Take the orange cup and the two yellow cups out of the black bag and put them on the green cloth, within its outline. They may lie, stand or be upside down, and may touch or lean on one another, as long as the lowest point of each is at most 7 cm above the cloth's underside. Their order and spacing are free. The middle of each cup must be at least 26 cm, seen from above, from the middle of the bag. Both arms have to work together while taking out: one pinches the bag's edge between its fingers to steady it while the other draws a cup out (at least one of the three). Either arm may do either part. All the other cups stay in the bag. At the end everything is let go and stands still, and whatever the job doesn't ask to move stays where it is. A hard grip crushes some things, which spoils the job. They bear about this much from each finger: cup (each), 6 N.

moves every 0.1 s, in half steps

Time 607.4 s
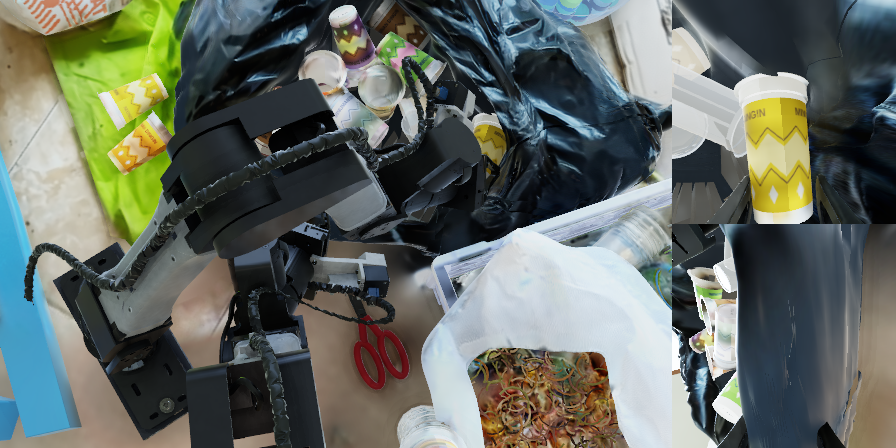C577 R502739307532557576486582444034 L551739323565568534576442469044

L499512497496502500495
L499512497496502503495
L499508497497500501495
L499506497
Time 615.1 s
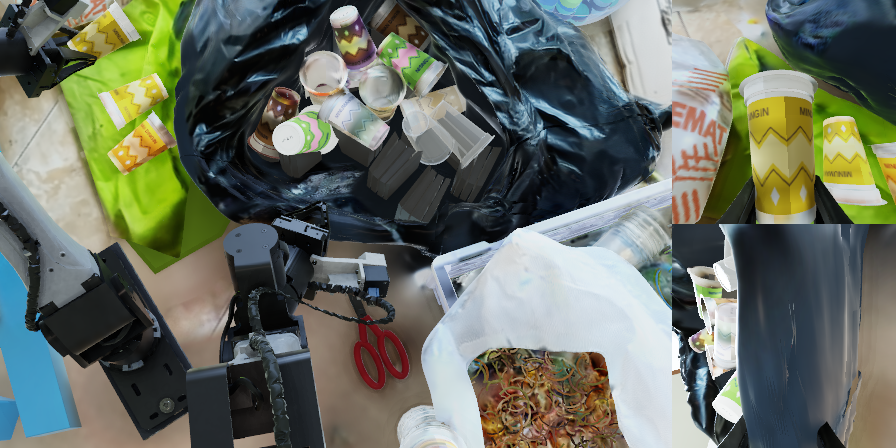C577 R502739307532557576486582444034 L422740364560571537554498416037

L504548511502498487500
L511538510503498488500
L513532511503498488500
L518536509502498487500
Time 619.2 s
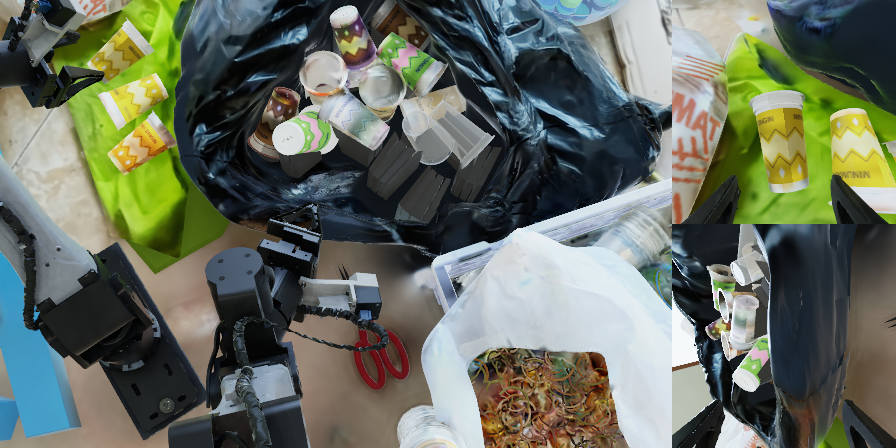C577 R498730299529556577486582445084 L421743364563566540555498416075

R486470451495504497500 L486406464498500499528
R491482455493504496500 L492418458495500497508
R493490459493504496500 L494426457495500497500
R494492462493504496500 L495428460
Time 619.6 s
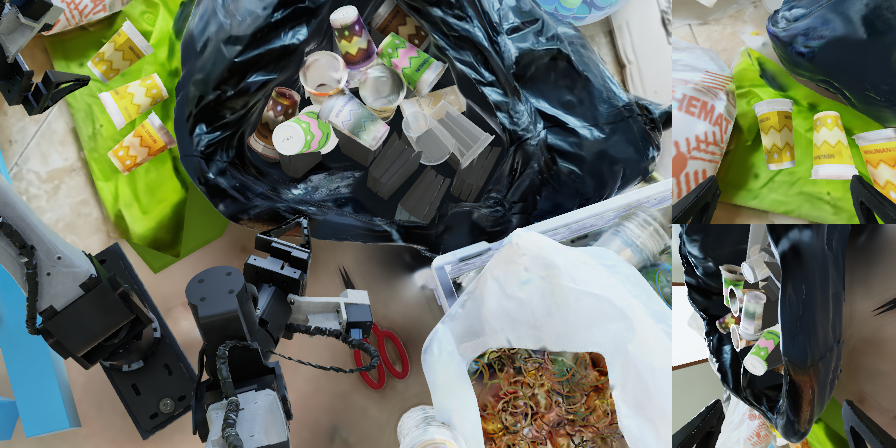C577 R496725293530556577486583445084 L419732360564566540555498416093

R496492467495504497500 L494434466
R499496475495504497500 L495448473
R501502480495502497500 L498456477
R503506486493502496500 L498460477
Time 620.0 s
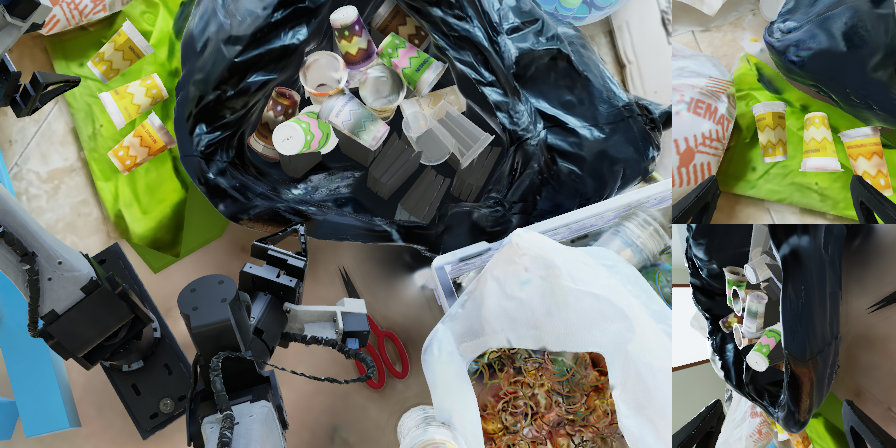C577 R495723291530556577485583446084 L418727357564566539555497416093

R502508487493502496500 L496458480
R502506487495502497500 L494458481
R501504489 L494460481
R500502491 L494460481
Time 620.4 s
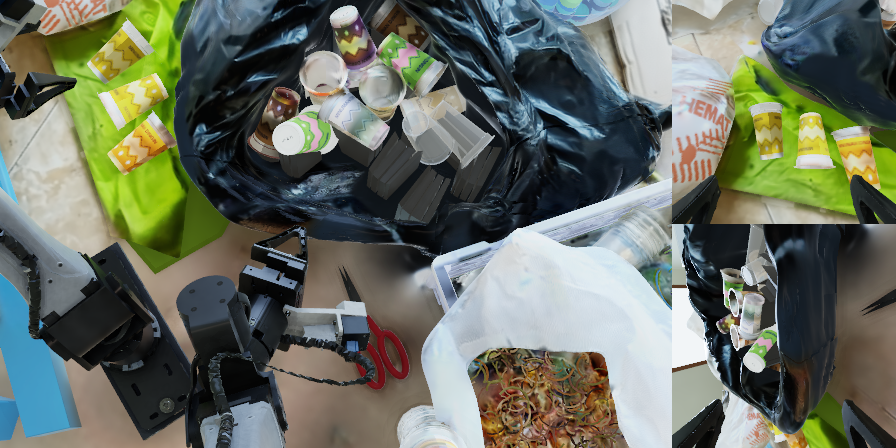C577 R495724290531557576486582444084 L418724355564566539555497416093

R501502494 L495460484
R500504496 L495466487
R501504498 L496470489
R501502498 L495476491
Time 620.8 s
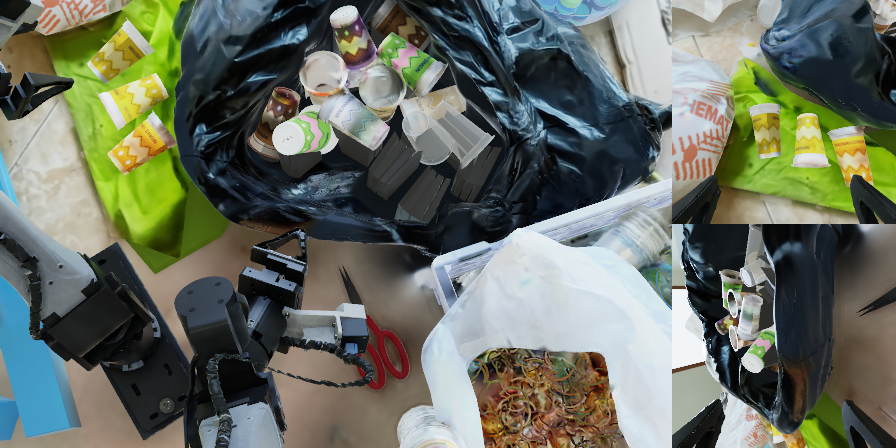C577 R495724290532558575486581444084 L418722354565566539554496416093

L495476491
L495476493
L495476493
L495480493
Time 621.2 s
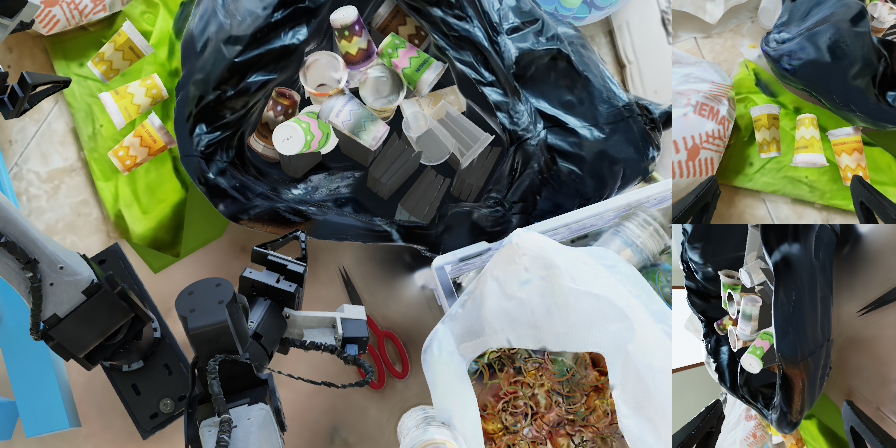C577 R495724289532558575486581444084 L417720354564566540555497416093

L495490496
L497498496
hold
hold
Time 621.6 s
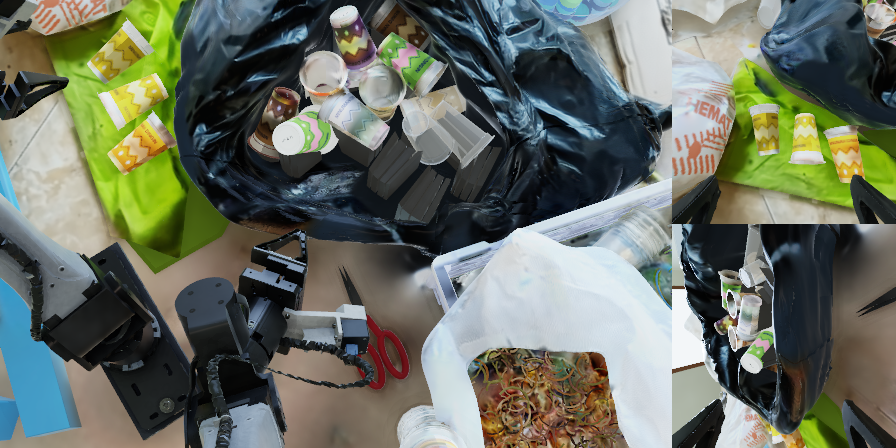C577 R495724289532558575486581444084 L417719353564566539555496417093

hold
hold
hold
hold
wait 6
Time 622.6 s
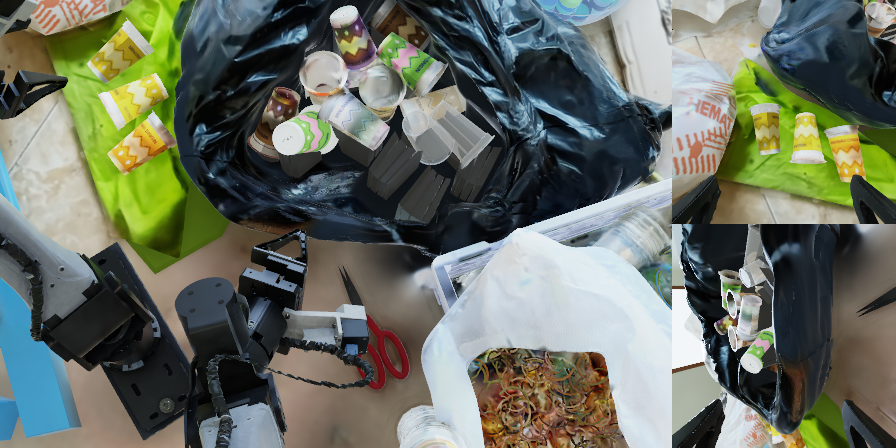C577 R495724289532558575486581444084 L417719353564567539555497416093

hold
hold
hold
hold
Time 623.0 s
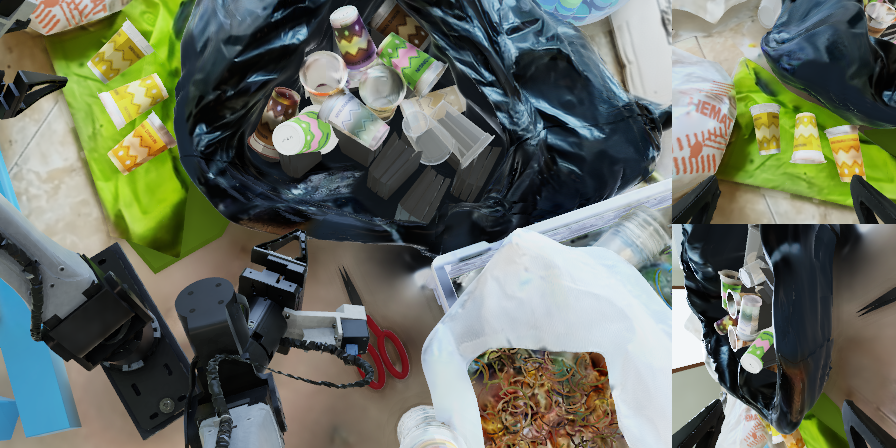C577 R495724289532558575486581444084 L417719353564567539555497416093

hold
hold
hold
hold
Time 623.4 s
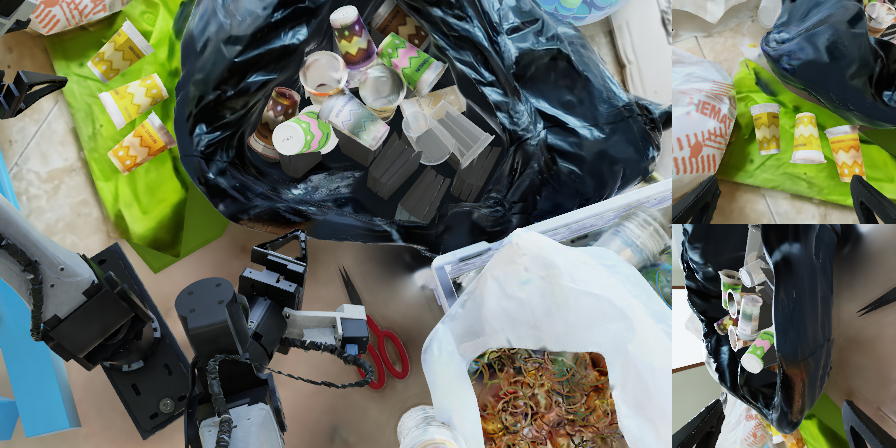C577 R495724290532558575486581444084 L417719353564567539555497416093

done
